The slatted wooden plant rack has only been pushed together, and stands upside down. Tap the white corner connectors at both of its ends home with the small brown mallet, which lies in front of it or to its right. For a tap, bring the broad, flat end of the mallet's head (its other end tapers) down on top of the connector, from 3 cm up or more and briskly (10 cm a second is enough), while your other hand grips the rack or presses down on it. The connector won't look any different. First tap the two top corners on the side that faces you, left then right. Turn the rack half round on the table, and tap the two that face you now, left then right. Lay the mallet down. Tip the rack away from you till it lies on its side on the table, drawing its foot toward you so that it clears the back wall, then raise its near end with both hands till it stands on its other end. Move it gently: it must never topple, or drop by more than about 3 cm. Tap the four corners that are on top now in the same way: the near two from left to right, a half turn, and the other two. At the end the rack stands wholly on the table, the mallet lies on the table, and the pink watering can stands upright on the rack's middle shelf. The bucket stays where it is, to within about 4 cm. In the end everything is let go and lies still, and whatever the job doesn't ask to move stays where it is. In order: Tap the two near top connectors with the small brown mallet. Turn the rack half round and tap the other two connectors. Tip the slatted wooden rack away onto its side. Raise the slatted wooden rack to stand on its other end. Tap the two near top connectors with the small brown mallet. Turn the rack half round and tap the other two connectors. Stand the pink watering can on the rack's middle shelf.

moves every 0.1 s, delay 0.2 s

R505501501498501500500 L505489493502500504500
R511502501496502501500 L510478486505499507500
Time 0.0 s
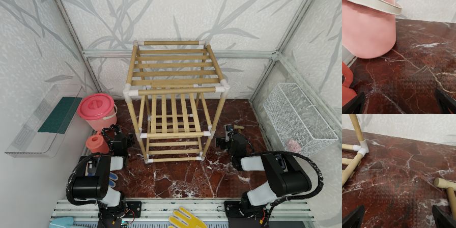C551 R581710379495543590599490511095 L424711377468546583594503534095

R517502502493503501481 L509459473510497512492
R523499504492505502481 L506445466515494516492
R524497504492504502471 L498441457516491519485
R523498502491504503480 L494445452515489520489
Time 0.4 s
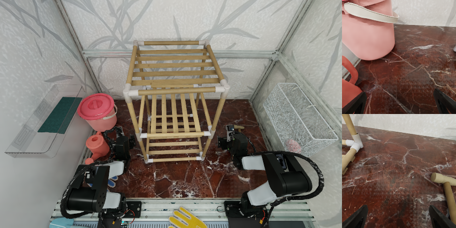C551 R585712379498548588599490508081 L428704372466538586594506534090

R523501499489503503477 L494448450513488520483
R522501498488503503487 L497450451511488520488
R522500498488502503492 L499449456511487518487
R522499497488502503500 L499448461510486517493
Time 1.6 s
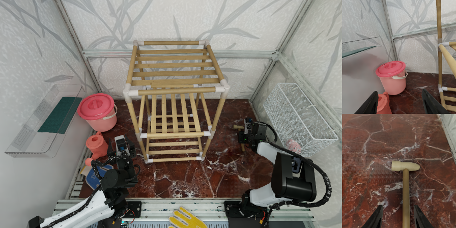C551 R610710379508571570600497492043 L444649338463490592591515539059

R507508495493500503500 L523478486495520513500
R505512496494500503500 L529473487498521511500
R501511497496499502500 L533470493501515507500
R500506499498499502500 L535467497504509502500
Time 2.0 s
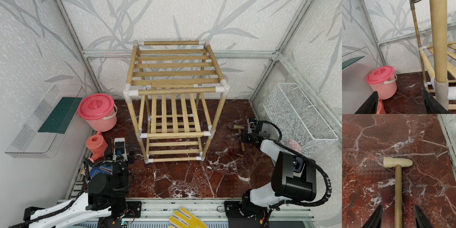C551 R614711377508575565599498490043 L451640332485492599596522516059

L532473501505502498500
L526476502506500493500
L515481502506498487500
L507486502506496485500
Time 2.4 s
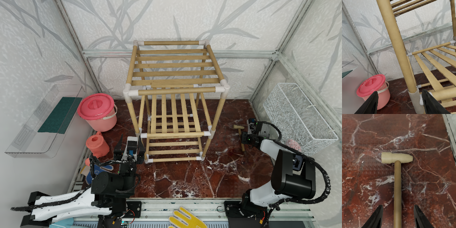C551 R614713377508577563599499490043 L463634332496490599596528507059

L502495503505495485500
L499503503505494486500
L493509505504494486500
L488511507504493486500
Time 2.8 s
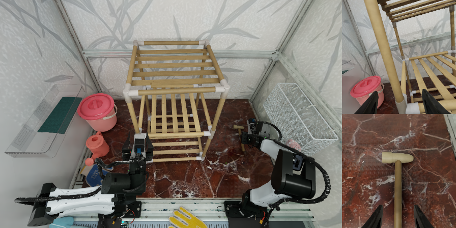C551 R614713377506577563600500490043 L469632333492487599598518511059

L486509508503495489500
L488506507503497491500
L493502504502500495500
L500501502
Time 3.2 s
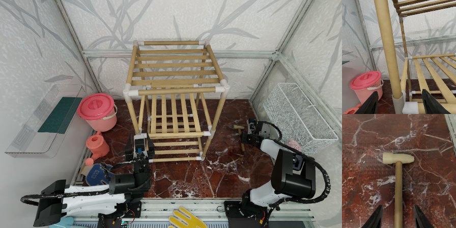C551 R614713377506577563600500491043 L467637336483486598598508518059

L505501502
L506501502501502503500
L505500502501501503500
L505500501501501503500
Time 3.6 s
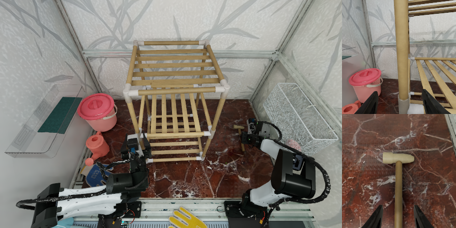C551 R614713377506577563600500491043 L465637336481487597598501519059

L504499501501501503500
L504499501501501503500
L503498500
L501498500
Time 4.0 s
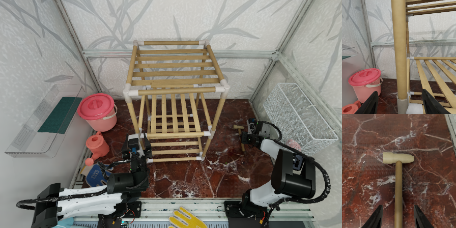C551 R614713377506577563600500491043 L465638336481486597598502519059

hold
hold
hold
hold
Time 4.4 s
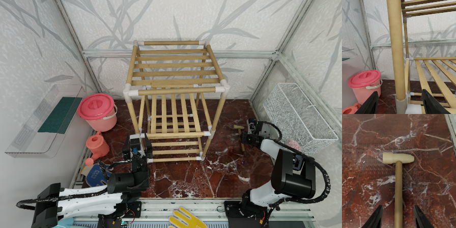C551 R614713377506577563600500491043 L466637336482485597598503518059

R500511500 L498500510501495499500
R500523500 L496499520501491498500
R500530500499500500500 L495498525501489498500
R500533498 L497494524501491496500
